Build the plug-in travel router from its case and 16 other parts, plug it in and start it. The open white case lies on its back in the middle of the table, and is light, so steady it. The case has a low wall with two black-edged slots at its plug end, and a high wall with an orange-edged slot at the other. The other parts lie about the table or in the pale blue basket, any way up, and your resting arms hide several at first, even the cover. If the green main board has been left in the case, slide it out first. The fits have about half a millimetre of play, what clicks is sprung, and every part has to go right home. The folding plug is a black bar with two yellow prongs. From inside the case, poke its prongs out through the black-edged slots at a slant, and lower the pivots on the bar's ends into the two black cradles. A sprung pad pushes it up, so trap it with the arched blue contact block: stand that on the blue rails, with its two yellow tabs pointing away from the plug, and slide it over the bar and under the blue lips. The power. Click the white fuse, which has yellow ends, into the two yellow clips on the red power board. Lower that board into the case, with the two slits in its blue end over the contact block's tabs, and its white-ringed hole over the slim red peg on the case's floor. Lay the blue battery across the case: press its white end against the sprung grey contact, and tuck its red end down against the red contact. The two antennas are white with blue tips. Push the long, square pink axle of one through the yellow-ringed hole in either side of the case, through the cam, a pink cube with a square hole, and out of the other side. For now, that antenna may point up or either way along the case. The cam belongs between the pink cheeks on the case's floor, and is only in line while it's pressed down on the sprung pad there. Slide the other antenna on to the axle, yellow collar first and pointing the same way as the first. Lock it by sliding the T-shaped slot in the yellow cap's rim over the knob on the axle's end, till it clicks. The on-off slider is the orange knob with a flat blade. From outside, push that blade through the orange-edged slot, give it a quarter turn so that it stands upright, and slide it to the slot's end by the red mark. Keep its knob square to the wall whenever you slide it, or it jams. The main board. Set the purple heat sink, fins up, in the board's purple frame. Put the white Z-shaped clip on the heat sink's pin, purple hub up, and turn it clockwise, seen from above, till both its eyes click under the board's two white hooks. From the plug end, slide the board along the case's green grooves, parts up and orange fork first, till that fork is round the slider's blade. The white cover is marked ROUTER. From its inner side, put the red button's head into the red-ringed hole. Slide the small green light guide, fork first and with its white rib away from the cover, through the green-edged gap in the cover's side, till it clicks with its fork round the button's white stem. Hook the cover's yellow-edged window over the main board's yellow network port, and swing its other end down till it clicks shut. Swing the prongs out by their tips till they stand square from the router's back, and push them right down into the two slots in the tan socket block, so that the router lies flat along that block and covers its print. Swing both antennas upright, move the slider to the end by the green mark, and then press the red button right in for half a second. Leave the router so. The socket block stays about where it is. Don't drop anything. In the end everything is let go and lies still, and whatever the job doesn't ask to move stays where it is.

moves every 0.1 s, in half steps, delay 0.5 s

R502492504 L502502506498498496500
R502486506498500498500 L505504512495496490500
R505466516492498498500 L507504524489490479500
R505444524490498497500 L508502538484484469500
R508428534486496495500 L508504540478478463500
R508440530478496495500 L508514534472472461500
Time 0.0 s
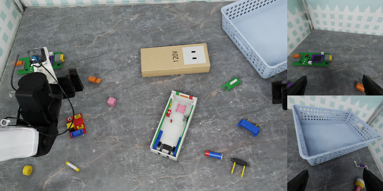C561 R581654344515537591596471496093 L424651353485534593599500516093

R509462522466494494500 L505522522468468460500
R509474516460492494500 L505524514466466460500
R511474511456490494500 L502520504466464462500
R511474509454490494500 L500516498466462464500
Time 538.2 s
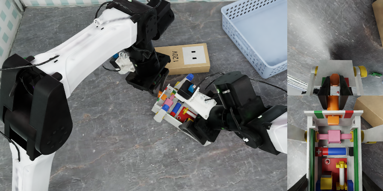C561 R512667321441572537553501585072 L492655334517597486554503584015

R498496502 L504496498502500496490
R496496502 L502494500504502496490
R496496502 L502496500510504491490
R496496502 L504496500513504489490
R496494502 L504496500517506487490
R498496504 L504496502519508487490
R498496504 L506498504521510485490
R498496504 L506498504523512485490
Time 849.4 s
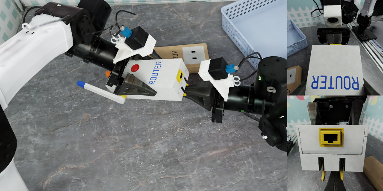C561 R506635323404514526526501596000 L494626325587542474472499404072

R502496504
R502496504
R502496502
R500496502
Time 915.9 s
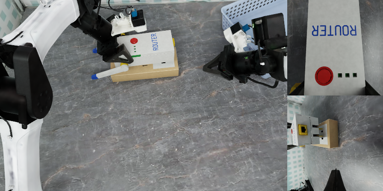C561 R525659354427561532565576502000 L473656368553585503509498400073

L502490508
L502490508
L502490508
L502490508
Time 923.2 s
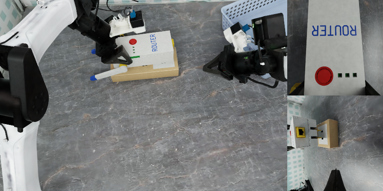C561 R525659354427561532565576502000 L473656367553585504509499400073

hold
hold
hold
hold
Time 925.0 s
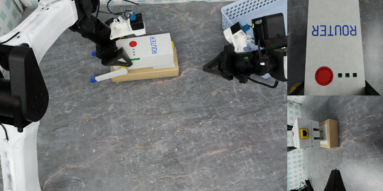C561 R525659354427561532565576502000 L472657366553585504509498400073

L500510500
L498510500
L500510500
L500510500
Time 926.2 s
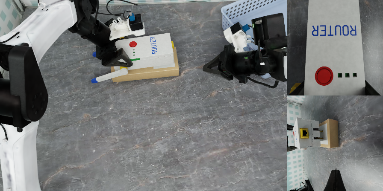C561 R525659354427561532565576502000 L473658366555584504509499400073

L498506498
L498506498
L498506498
L496508498
L498506498
L498508498
L498510498
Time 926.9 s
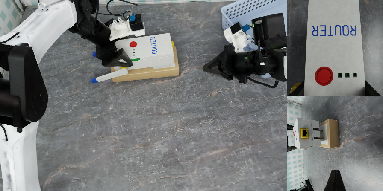C561 R525659354427561532565576502000 L473658366554584504509499400073

L494512498
L490516499
L488518499
L488518497
L488516497
L488504501
L490498499496500494490
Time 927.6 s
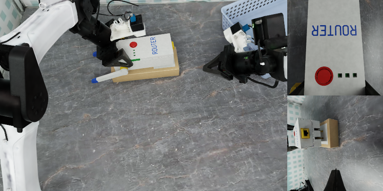C561 R525659354427561532565576502000 L473659367554584505509500400073

L490498499496500494490
L490498497496500494490
L490498499496500494490
L490498499496500494490
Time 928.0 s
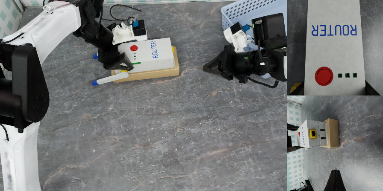C561 R525659354427561532565576502000 L472662366551586505509501400073

L490498499496500494490
L492498496496502494490
L494498498498502494490
L494496498498502494490
L494494498
L496492498
L496492498
L498492498
L500492498
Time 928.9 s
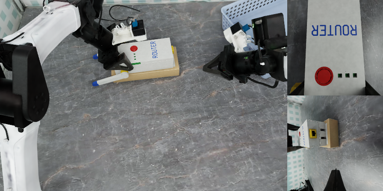C561 R525659354427561532565576502000 L472663366552585505509500400073

L502492500
L502492500
L502492500
L504492502
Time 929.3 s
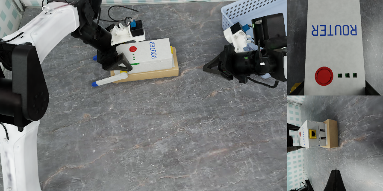C561 R525659354427561532565576502000 L472663366553585504509499400073

L504492502
R500494498 L508494502
R498490498500500496500 L514498501
R502474498502500492500 L522498503
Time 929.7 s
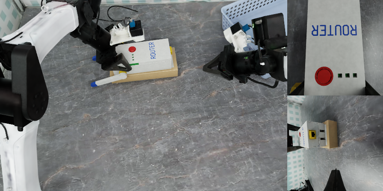C561 R525659354427561532565576502000 L471663366553585503509498400073

R508460500503502488500 L532500504502504498490
R508444506507502484500 L544500508
R508432508509500481500 L555500511
R501436518509500481500 L565502511502504498490
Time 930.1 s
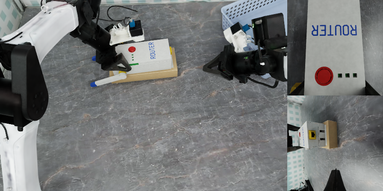C561 R525660354427561532565576502000 L471663366552585503509498400073

R497450524507500482500 L575504510504506496490
R492468530505500480500 L581504510504506494490
R490484535503500480500 L581504508504506494490
R488500537499500480500 L581504508502506494490
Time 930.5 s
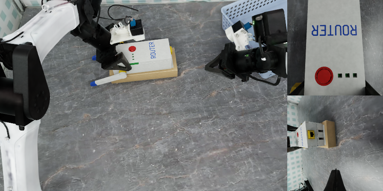C561 R526657354431565532568573500000 L471662366551586502509497400073

R490512535495502480500 L581504508502506494490
R497516520495502484500 L568504506504506492490
R497510516497502486500 L564504505504506492490
R497506516497502488500 L562504503504506492490
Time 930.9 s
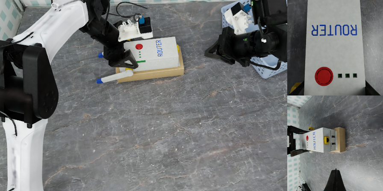C561 R525648359435568536573568504000 L477662368550587501507497400073

R493502522499500488500 L564502505504506492490
R495504516499500490500 L562504503504506492490
R497508510497500490500 L560504503504506492490
R496508508497500490500 L558504503504506492490
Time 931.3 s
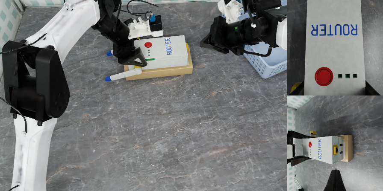C561 R523647365440572536578563504000 L483662369550587500506497400073

R495506514499500490500 L558504503504506492490
R495504514500500492500 L558504503503506490490
R495506512500500492500 L556504501503504490490
R497506510500500492500 L552504499503504490490
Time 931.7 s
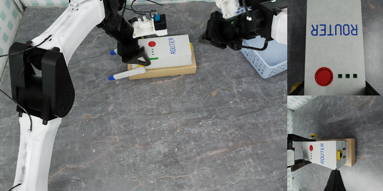C561 R522647368443574537580560504000 L486662370549587499505496400073

R496508504500498494500 L550504499505504490490
R498506502 L550504499505506490490
R498506500 L550504499505506490490
R498506500 L550504499505506490490
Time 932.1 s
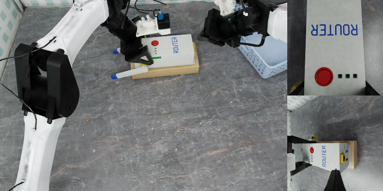C561 R521647370445575537581558503000 L487662370549587499505496400073

R498506502 L546504500505506490490
R498506502 L536502502504504492490
R498504502 L520500503502502492490
L504498506
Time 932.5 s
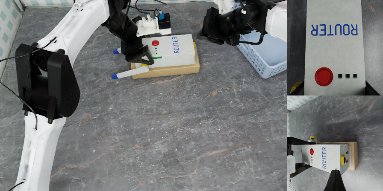C561 R521647371446576537582557503000 L488662370549587499505496400073

L498498506
L498498506
L498498506
L498498504
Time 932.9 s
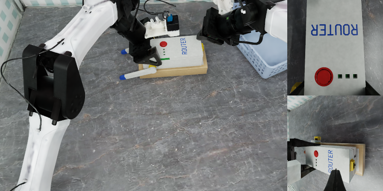C561 R521647371446576536583556504000 L494663369550586500503498400073

L498498504
L498498504
L498498504
L498498504
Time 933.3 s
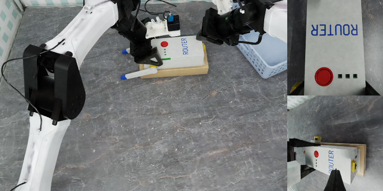C561 R521647371447577536583556504000 L494663369551586499503498400073

L498500504
hold
L498498504
hold
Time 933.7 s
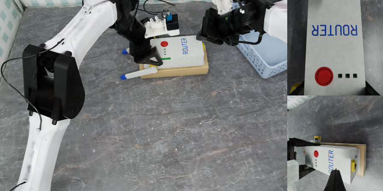C561 R521647371447577536583556504000 L494663370553585499503497400073

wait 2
R496504500 L500500504
R492508502 L502500504
R484516505 L504500506
R476520509 L506498506
R475522511 L506498506
R477518513 L506500504
R487508513 L504498504
R495504512 L504498502
R497506512
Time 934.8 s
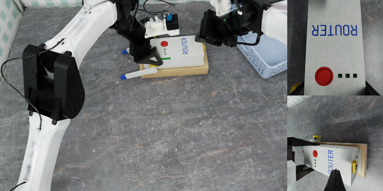C561 R519649371447577535583555504000 L494663370553585499503497400072

R498510508
R500516506500504500500
R502518500496504498500
R504522496494504498500
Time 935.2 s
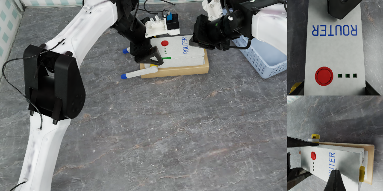C561 R516653371447578534584555505000 L495663370553585499502497400072

R504520494494504498500
R504516492494504498500
R504514494494504498500
R504514492494504500500
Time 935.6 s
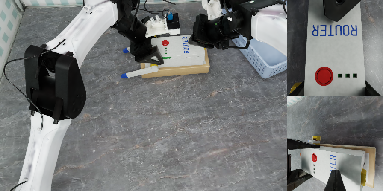C561 R516653373447577536583555506000 L495663370554584499502497400072

R502512492
R502512492
R502512492
R502512492
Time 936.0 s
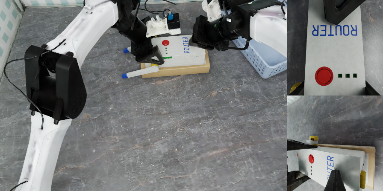C561 R516655373448578535584554505000 L495663370553585499503498400072

R502512492
R502512494
R502512492
R502512492
R504512492
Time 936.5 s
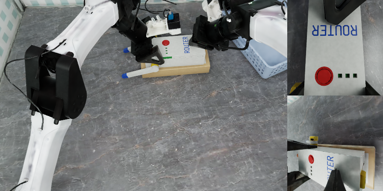C561 R516655373448578535584554504000 L495663371553585499503498400072

R503512490
R503512490
R503510490
R504510492
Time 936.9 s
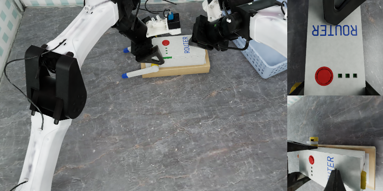C561 R516655373447577536583555503000 L495663371553585499503498400072

R504510492
R504510492
R504508492
R504508492
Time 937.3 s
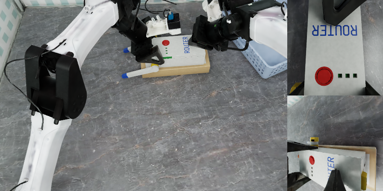C561 R516655373447577536583556503000 L495663371553585499503498400072

R502508492
R502508492
R502508492
R502508492
R502508492
R502508492 L498500500500500502517
R502508492 L498500500500500502517
R502508494 L498500500500500502516
R502506496 L490506501
R502506496 L484508503
R502506496 L484508503
R502506496 L486508503
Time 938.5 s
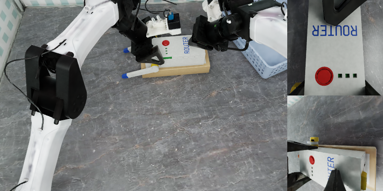C561 R516655373447577536583556503000 L496662370553585500502498400080

R502506496 L488508503
R502506496 L492508502
R502506494 L496504500
R502506496 L500500498
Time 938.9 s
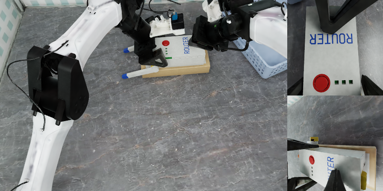C561 R516655373447577536583556503000 L498662370553585499501499400089

R502506496 L496488498
R502506496 L494478502500500498500
R502506496 L490464503
R502506496 L486460501
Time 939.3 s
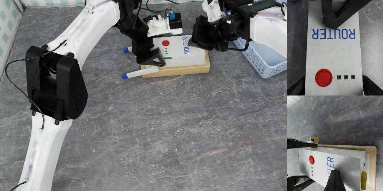C561 R516655373447577536583556503000 L496662370553585500502498400089

R502506496 L486462497
R502506496 L488466493
R502506496 L493488488494502500500
R502506494 L497508488492504500500
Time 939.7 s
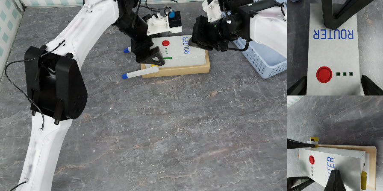C561 R516655373447577536583556503000 L495660370553585500503498400089

R502506496 L501518490492504500500
R502506496 L504520494494504500500
R502506496 L504530494494504500500
R502506496 L504534494492504500500
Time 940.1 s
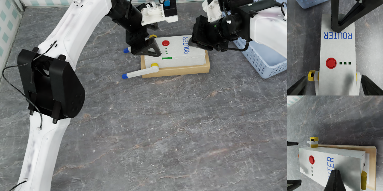C561 R516655373447577536583556503000 L493651372553585503504501400089

R502506496 L504532496494504500500
R502506496 L504524498
R502506496 L504508498
R502506496 L504496498
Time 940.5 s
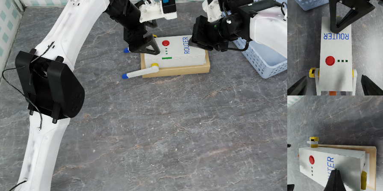C561 R516655373447577536583556503000 L492648371553585503504501400089

R502506496 L504494500
R502506496 L502494500
R502506496 L502494502
R502506496 L502494502
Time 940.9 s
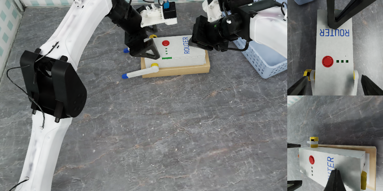C561 R516655373447577536583556503000 L492653370552585499503498400089

R502506496 L502494502
R502506496 L502494502
R502506496 L502494502
R502506496 L502494502
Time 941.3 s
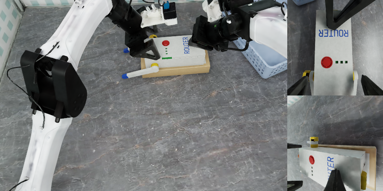C561 R516655373447577536583556503000 L493653370553585499502497400089

R502506496 L502494502
R502506496 L500494502
R502506496 L498492500502498498500
R502506496 L492490498502498496500
R502506496 L486488495502498494500
R502506496 L480470497506498492500
R502506496 L476456501509496489500
R502506496 L472454501511496487500
R502506496 L472456499511498487500
R502506496 L472462496511498485500
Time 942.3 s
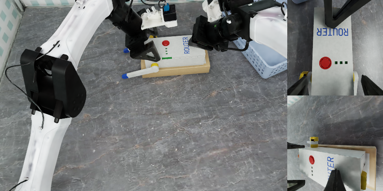C561 R516655373447577536583556503000 L492655369553585497502495400089

R502506496 L472466496511500485500
R502506496 L469472490509500485500
R502506496 L469472490509500485500
R502506496 L467478484507500486461
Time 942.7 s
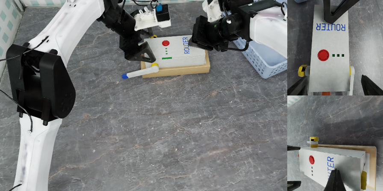C561 R516655373447577536583556503000 L489653368556583499504495400089

R502506496 L467478482507502486461
R502506496 L467484480509502485479
R502506496 L465488480509502485500
R502506496 L465496478509502485500
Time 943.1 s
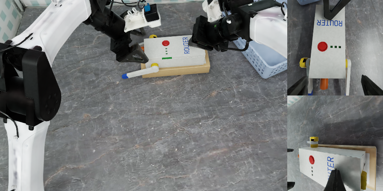C561 R516655373447577536583556503000 L484651366560580501506497400089

R502506496 L465500480509502483500
R502506496 L463506480509502481484
R502506496 L465510480509502481484
R502506496 L473516483509502481491
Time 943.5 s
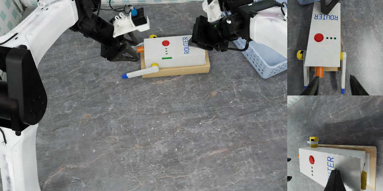C561 R516655373447577536583556503000 L478652363565576501506496400050

R502506496 L485518489509504483500
R502506496 L496512492509504485500
R502506496 L500510496509504487500
R502506496 L500512496505502490500
